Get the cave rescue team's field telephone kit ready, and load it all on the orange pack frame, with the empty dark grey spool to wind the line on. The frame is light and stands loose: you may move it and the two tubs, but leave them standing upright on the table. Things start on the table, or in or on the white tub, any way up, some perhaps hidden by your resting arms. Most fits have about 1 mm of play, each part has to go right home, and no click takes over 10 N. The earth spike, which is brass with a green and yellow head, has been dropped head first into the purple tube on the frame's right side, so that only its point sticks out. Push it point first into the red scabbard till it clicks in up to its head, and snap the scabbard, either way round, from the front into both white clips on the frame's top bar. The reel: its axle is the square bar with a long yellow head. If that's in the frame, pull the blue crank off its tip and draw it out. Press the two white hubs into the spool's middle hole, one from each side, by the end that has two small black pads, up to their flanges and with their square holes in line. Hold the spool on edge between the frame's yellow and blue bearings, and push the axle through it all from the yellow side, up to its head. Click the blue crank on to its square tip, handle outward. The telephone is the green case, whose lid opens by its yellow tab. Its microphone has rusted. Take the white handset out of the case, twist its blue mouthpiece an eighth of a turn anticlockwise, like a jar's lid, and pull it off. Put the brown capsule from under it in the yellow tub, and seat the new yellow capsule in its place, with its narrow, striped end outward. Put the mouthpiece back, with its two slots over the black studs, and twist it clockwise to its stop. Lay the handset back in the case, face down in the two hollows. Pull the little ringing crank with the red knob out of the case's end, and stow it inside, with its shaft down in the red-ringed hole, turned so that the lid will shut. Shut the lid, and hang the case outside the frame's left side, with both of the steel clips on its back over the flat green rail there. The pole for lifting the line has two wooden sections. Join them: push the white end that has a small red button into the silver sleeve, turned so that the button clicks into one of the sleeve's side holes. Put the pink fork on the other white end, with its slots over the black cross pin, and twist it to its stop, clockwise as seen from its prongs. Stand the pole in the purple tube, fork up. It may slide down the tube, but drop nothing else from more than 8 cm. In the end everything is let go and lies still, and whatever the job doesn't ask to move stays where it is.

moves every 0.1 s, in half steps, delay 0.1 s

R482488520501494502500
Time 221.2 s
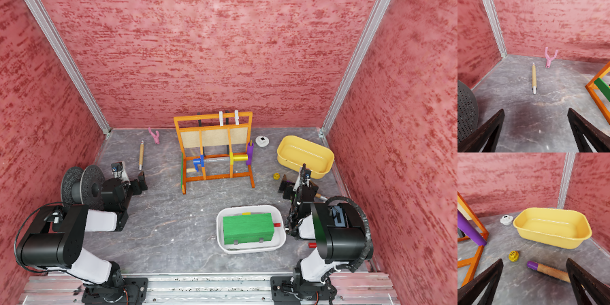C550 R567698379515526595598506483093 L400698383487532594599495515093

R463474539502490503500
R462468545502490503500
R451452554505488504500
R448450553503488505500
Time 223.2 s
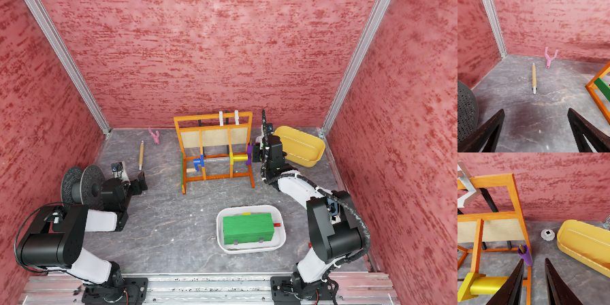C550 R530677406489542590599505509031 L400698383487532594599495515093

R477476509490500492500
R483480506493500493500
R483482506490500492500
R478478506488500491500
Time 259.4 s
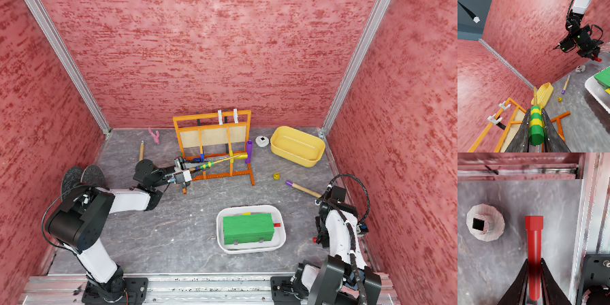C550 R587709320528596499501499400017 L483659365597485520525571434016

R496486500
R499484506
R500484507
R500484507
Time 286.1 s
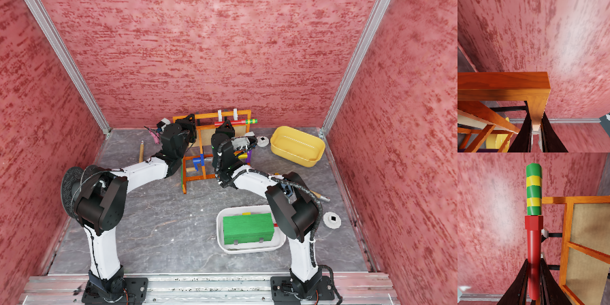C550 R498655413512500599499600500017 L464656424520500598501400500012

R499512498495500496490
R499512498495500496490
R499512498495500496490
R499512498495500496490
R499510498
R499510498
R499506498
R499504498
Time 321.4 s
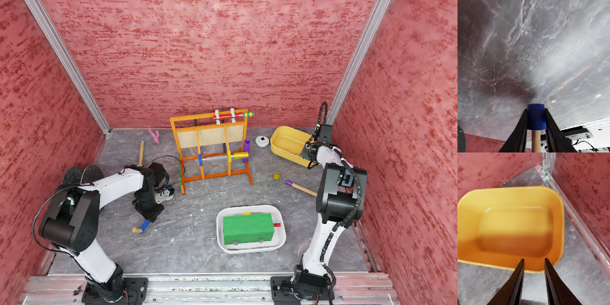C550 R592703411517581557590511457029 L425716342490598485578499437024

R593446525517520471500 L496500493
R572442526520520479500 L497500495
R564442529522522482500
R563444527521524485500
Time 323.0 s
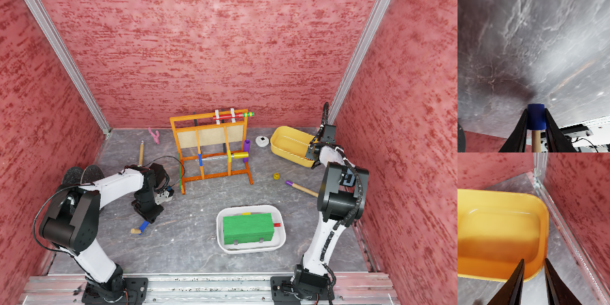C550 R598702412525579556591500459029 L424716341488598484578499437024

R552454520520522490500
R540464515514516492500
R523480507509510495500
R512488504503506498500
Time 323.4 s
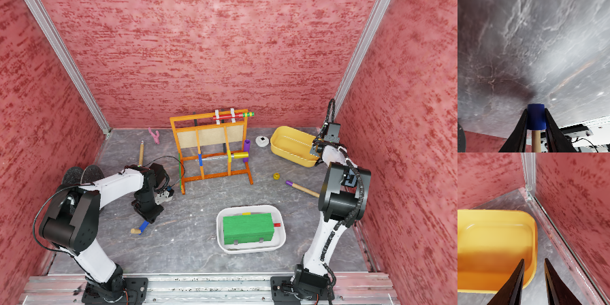C550 R603698414532574559588500453029 L424716341488598484578499437024

R509492504503506498500
R508492502503506498500
R510494501
R507494500
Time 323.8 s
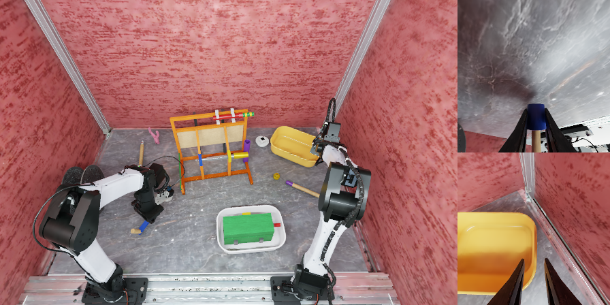C550 R604697414533573560588500452029 L424716341488598484578499437024

R507494500
R507494500
R507494500
R507494500
R506496501
R504496500
R503498501
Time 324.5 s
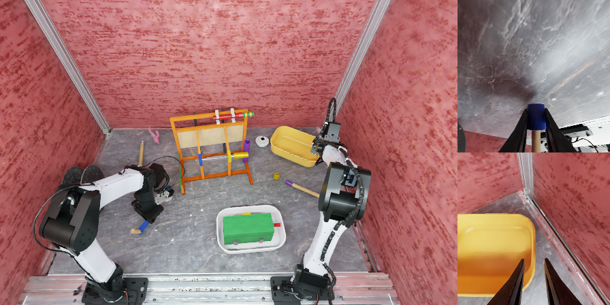C550 R604697414534573560587500451029 L424716341488598484578499437024

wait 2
L501500502
L504502502
L505502504
L505502504
L505502504
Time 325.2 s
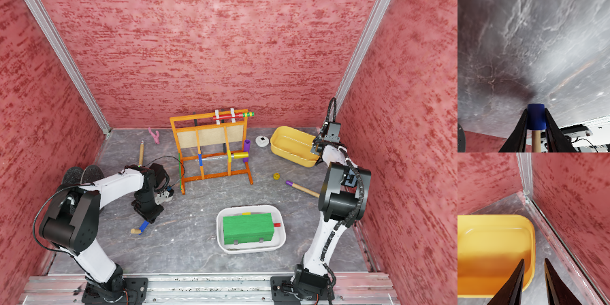C550 R605697414535572560587500450029 L424716341488598484578499438024

L505502504
L504502502
L503502505
L503500505
L501500506
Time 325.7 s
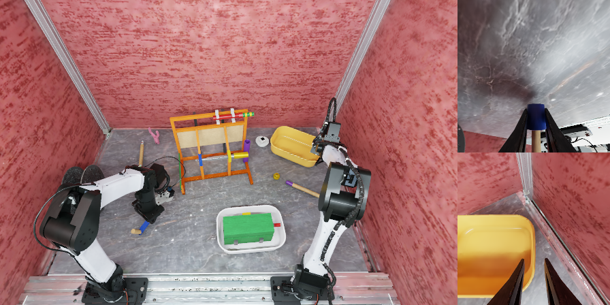C550 R605697414535572560587500450029 L424716341488598483578499437024

L501500506
L503500505
L503498505
L501498506
L501498506
L501500506
L501500506
L501500506
R498500501 L501498506
R497500502 L501500506
L501498506
L501498506
L501498506
R497500502 L501498506
L501498506
L501498506
L501498506
L501498506
L502498503
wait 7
L500506500
L500512500
L500516500
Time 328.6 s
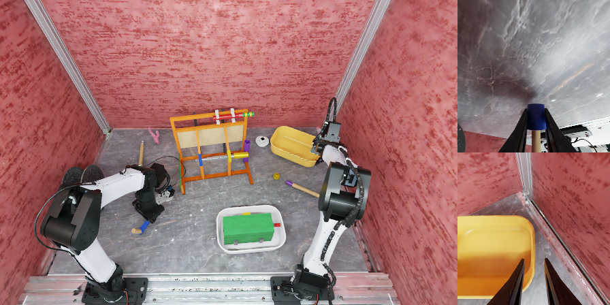C550 R605696415535572560587500450029 L424716341488598484578499438024

L499522498
L499526494
L498528492
L496522490
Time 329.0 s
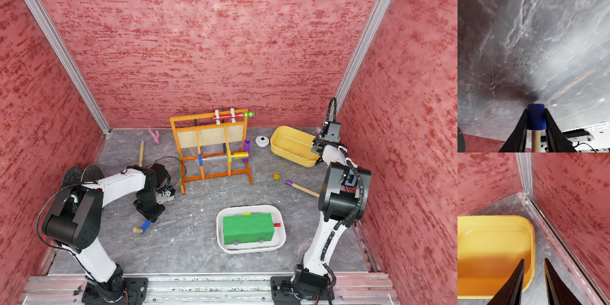C550 R605696415535572560587500450029 L425718342489598485578500437024

L498516492
L496512490
L498512492
L496512490
L496512490
L498512492
L496512490
L498512492
L498512492
L496512490
L498512492
L496512490
R501514506 L498512492
R505524511 L498512492
R508530516 L498512492
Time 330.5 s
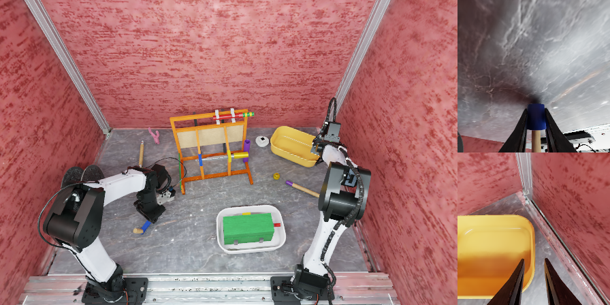C550 R605697415535573559587500450029 L425719342488598485578500437024

R506522517 L496512490
R505510520506498499500 L498512492
R506500522511498498500 L498512492
R507498524511498498500 L498512492
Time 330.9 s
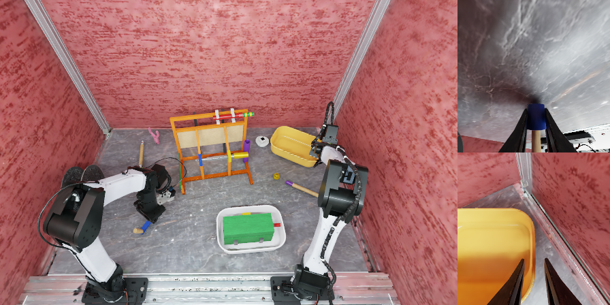C550 R605703415534575557586499450029 L425719342488598485578500437024

R505502523509498499500 L498512492
R505506520506498499500 L498512492
R505506520506498499500 L498512492
R503500517508498498500 L498512492
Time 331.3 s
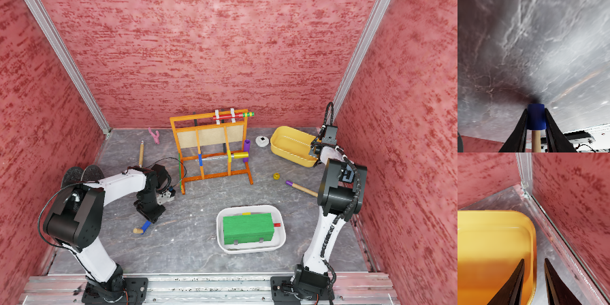C550 R606705417534574558586499450029 L425719342488598485578500437024

R504494514508498498500 L498512492
R502492511508498498500 L498512492
R501492509506498499500 L498512492
R501494509 L498512492
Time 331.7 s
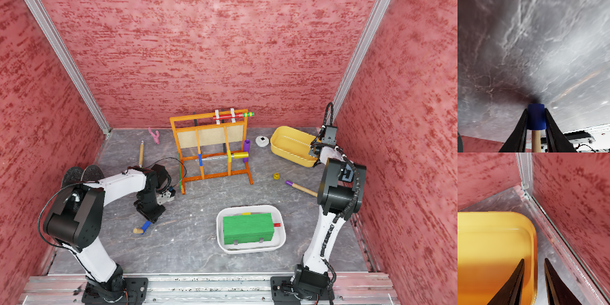C550 R606705418535573559586499450029 L425719342488598485578500437024

R500494507 L498512492
R501494506 L498512492
R500494507 L498512492
R500496507 L498512492
R501494506 L498512492
R501494506 L498512492
R501494506 L498512492
R500494507 L498512492
R501496506 L498512492
R501496506 L498512492
R500496504 L498512492
R500498504 L498512492
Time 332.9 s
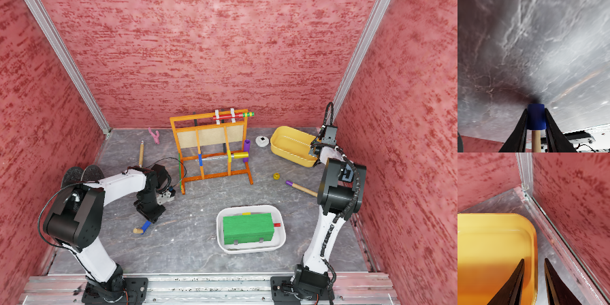C550 R606705418535573559587500450029 L425719342488598485578500437024

R500498504 L498512492
R500498504 L498512492
R500498504 L498512492
R500498504 L498512492
R500498504 L498512492
L498512492
L498512492
L498512492
R499504498 L498512492
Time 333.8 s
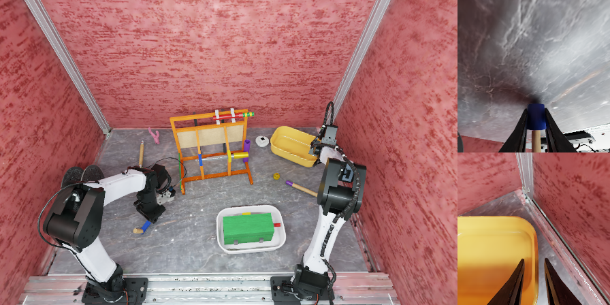C550 R606704419535571561587500450029 L425719342488598485578500437024

R498504497 L498512492
R500504496 L498512492
R500504496 L496512490
R502512499 L498512492
R503520501 L498512492
R504524502 L498512492
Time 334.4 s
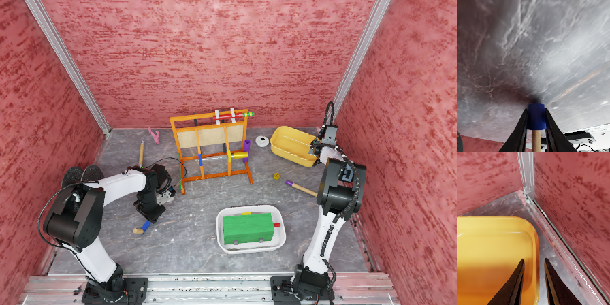C550 R606704420534571561587501451029 L425719342488598485578500437024

R503522501 L498512492
R504520502 L498510492
R507516503 L498512492
R507518503 L498512492
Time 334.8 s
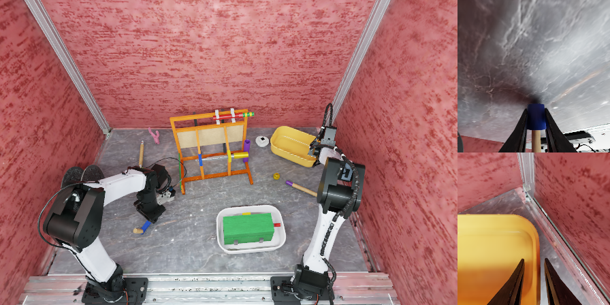C550 R606707420534572561587500451029 L425719342488598485578500437024

R507518503 L498512492
R505512504 L498512492
R504506502 L498512492
R503502501 L498510492
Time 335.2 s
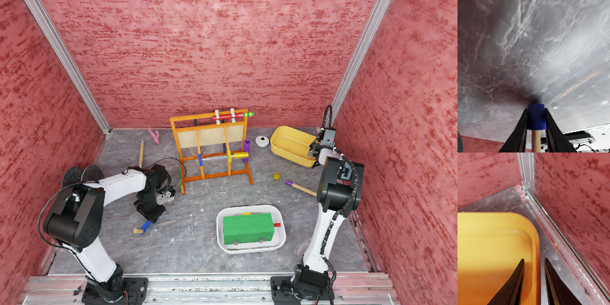C550 R607710421534572560587500451029 L425719342488598485578500437024

L498512492
L498512492
L498512492
L498510492
L498512492
L498512492
L498510492
L498510492
L498512492
L498512492
R500500500500500500470 L498510492
R500500500500500500470 L498510492
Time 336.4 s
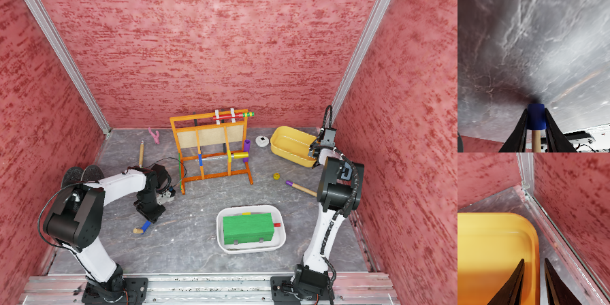C550 R607710421534572561587500450020 L425719342488598485578500437024

R500500500500500500489 L498510492
R501504497497500499494 L498512492
R502504496497500499494 L498510492
R501504497497500499494 L498510492
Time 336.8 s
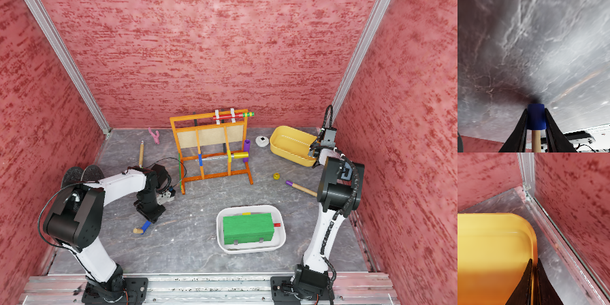C550 R607709421533571562587502451007 L425719342488598485578500437024

R502504496 L498510492
R502504496 L498512492
R505502481 L498512492
R509500464 L498510492
R512500443 L498510492
R515498425493502497494 L498510492
R517500417491500496494 L498510492
R515498421490498495494 L498512492
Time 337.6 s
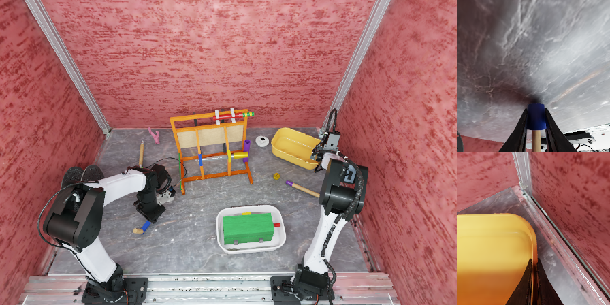C550 R609709416533570563586505450006 L425719342488598485578500437024

R509500438490496495494 L498510492
R506502445489496493494 L498510492
R503504447489496493494 L498510492
R502504445489496493494 L498510492
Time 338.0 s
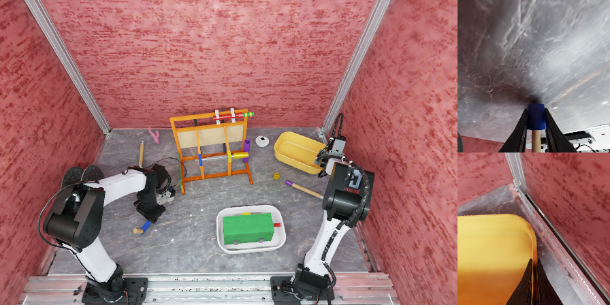C550 R611709409533570563586506449006 L425719342488598485578500437024

R503506447489496493494 L498510492
R503506456487496494494 L498510492
R503508458487496494495 L498510492
R502510457486496492495 L498510492
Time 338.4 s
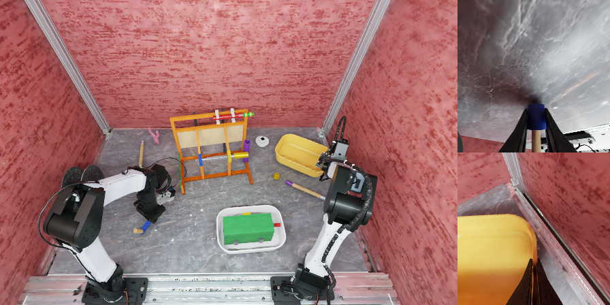C550 R611708406533570564586506449006 L425719342488598485578500437024

R501510452486496492495 L498512492
R501512452486496492495 L498510492
R502512457486496492495 L498510492
R500512462486496492495 L498510492
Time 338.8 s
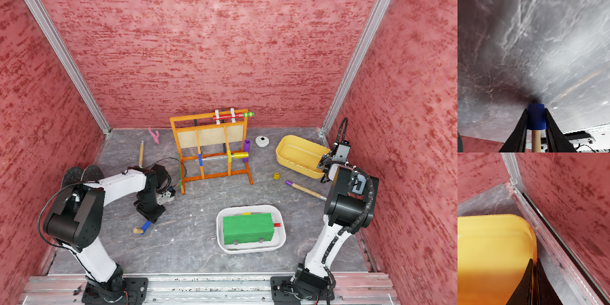C550 R612708403533570564586507449006 L425719342488598485578500437024

R498512466486496492495 L498510492
R499512468486496492495 L498510492
R499512468486496492495 L498510492
R499512468484496493495 L498510492
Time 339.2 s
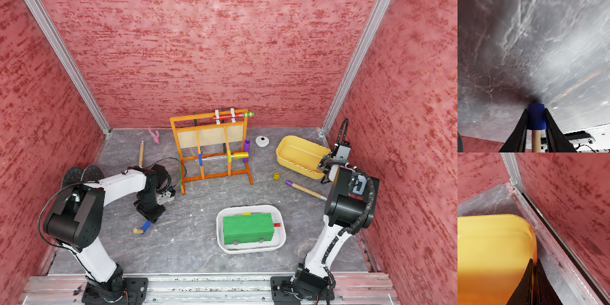C550 R612708403533569564586507449006 L425719342488598485578500437024

R499512468483496492495 L498510492
R499512468483496492495 L498510492
R499512468483496492495 L498510492
R499512468483496492495 L498510492
R499512468483496492495 L498510492
R499514468484496493495 L498510492
R498518471485498495495 L498510492
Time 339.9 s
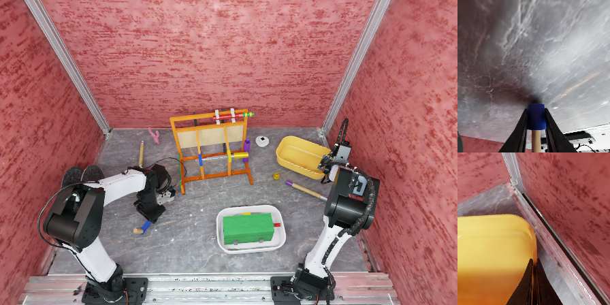C550 R612707402533569564586505450006 L425719342488598485578500437024

R500522477486498497495 L498510492
R500524481487500498495 L498510492
R498524482487500498495 L498510492
R500524481487500498495 L498510492
R500524481487500498495 L498510492
R498524482487500498495 L498510492
R498524482487500498495 L498510492
R498524482487500498495 L498510492
R498522482487500498495 L498510492
R498522482487500498495 L498510492
R498522482487500498495 L498510492
R499516487492500498540 L500504496500500500540
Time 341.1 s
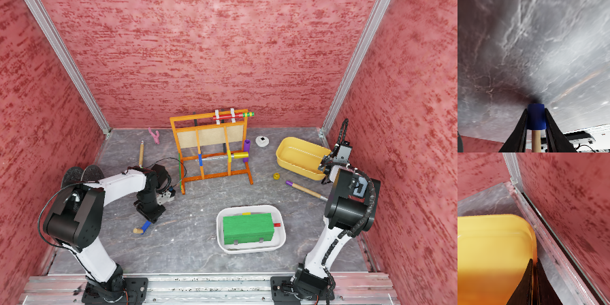C550 R612707401533569564587504451006 L425719342488598485578500437024

R499512491494500499540 L500498500500500500540
R497496507505502504531 L501496502500500500529
R500466535521502508505 L502492503500500500505
R501462539524504509500 L502492503
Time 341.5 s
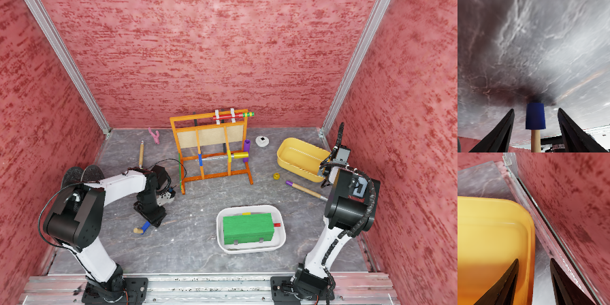C550 R612711396535575556588495452047 L425720342488598485578499437065

R499462540526504508500 L500492504
R499462540526504508500 L503476505
R499462540526504508500 L504460507
R498446534524504509500 L505438509
R494432529526504508500 L506420510
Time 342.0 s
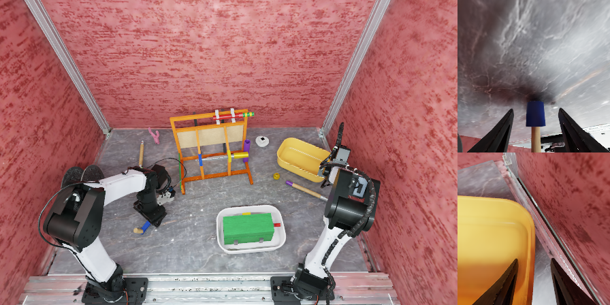C550 R612711396535575556588495452048 L425718342488598484578499437066

R489410521524504509500 L529414520503504493500
R485390514526504508500 L552412527506508487500
R462388545524496509500 L592418542507514477500
R439398577522488510500 L622426550507518470500
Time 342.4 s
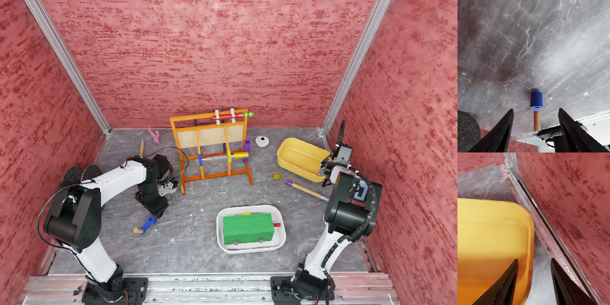C550 R611706394535575556588495452048 L430708348491599489576500435066

R408422615517478513500 L630432559508514460500
R381446634512472516500 L626436561510508452500
R364476635506470517500 L564428581521486443500
R357496623501470521500 L512418600530468435500
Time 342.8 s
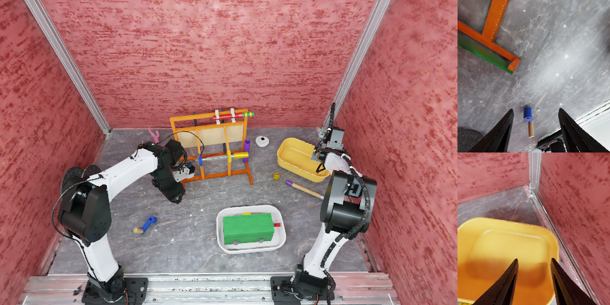C550 R599694408528573563593495464048 L448699359508600496570491429066

R350500608500470519500 L446416608540454435477
R347492603500470519500 L410406606550448439477
R341496597502472518500 L393398586555452445488
R338504592502472518500 L393396577560456452500
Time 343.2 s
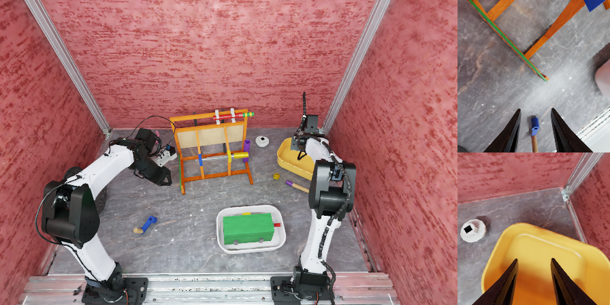C550 R577697424515577562598495482048 L436693372531594515583481448044

R340522579498476515500 L387396565564460459500
R342534571495478515500 L380394553567462464500
R366534556497484514500 L375388537571464471500
R389532545498490513500 L371380527573466477500
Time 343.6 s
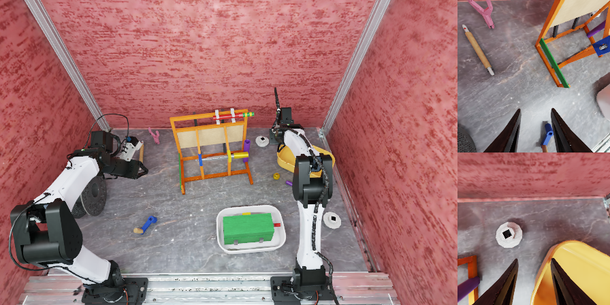C550 R554702435505580559600495498048 L414685379537581546592475468044

R432514530503498512500 L374376509576470486500
R462496526506502513500 L373374496577472492500
R483484522508506514500 L378374474578474501500
R488478526511508514500 L382372460578476509500
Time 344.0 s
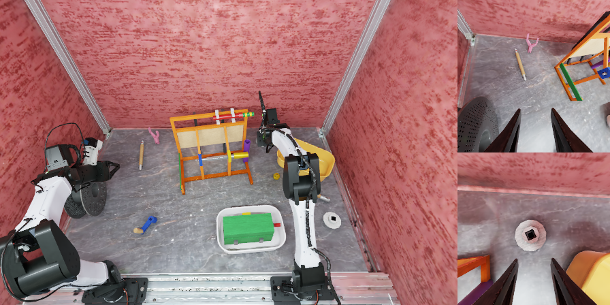C550 R543707436501583555600495505048 L390675376528562574596475486044

R486480527511508514500 L391370440577478518500
R486480527511508514500 L396372426576478528500
R486480527513508513500 L413382403571480539500
R486480527513508513500 L429390388568480545500
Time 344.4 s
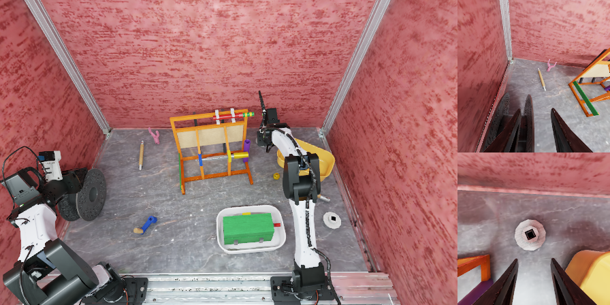C550 R543707436502583555600494505048 L368665364506538592598481501044

R486482527511506514500 L463424386556488545500
R484482528511506514500 L491458390548494543500
R484482528512506516500 L514512419530504531500
R484482528512506516500 L519550444515510521500
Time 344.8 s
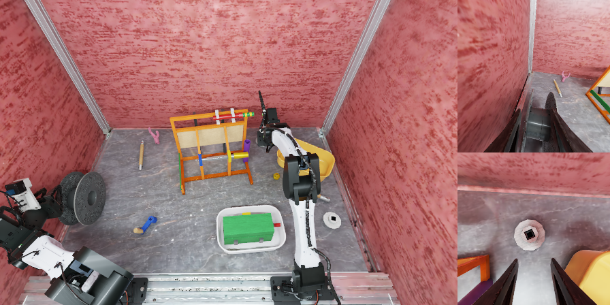C550 R544707436502583555600494505048 L358664344486517598598491516044

R484482528512506516500 L514574461504512518500
R483484527511506514500 L501588464496506521500
R483484527512506516500 L497576469493504523500
R484484528512506516500 L499562475494506525500
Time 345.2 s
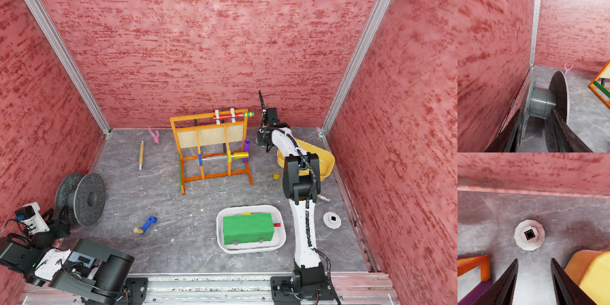C550 R544707436502583555600494505048 L359681336485518597598488518044

R484484528512506516500 L501522486498508527500
R483484527511506514500 L503494493502508527500
R483484527511506514500 L504476500504508526500
R484482528512506516500 L504474502505508520500
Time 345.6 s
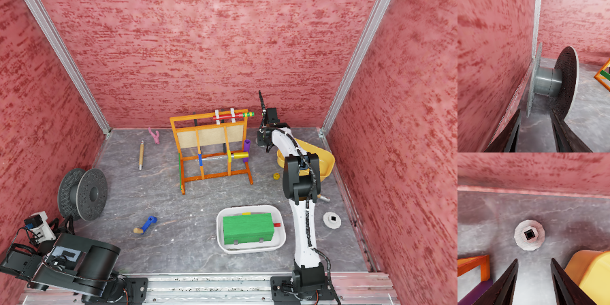C550 R544707436502583555600494505048 L359690333484522596598491519044

R484482528512506516500 L503474501506508517500
R484484528512506516500 L503474501505508516500
R483484527511506514500 L503474501505508516500
R484482528512506516500 L503474501507506515500
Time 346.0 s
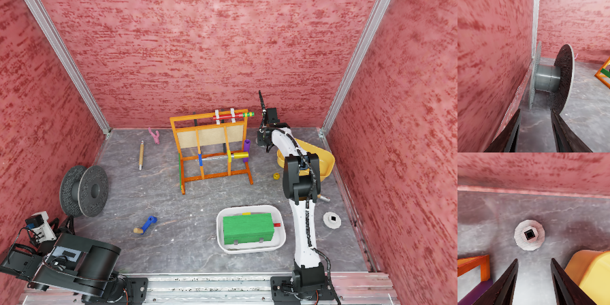C550 R544707436502583555600494505048 L359690333484522596598493518044

R483484527512506516500 L501474502507506515500
R484484528512506516500 L501472502507506515500
R484482528512506516500 L501472502506506513500
R483484527512506516500 L501474502506506513500
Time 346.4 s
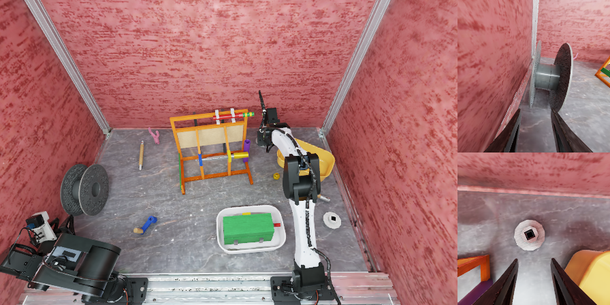C550 R544707436502583555600494505048 L359690333484522596598494518044

R483484527512506516500 L501474502506506513500
R483484527511506514500 L501474502506506513500
R483484527511506514500 L501474502506506513500
R484484528512506516500 L501474502506506513500
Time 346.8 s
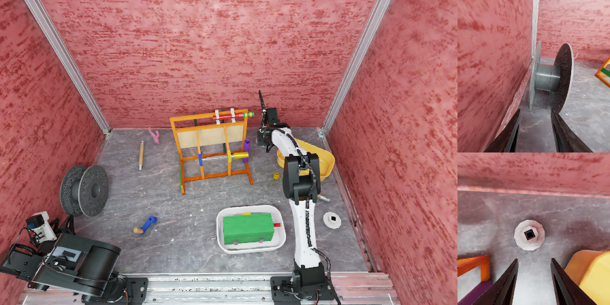C550 R544707436502583555600494505048 L359690333484522596598494518044

R484484528512506516500 L501474502506506513500
R483484527512506516500 L498478501505504511500
R483482527512506516500 L497484499502502508500
R484484528512506516500 L496488500501502506500
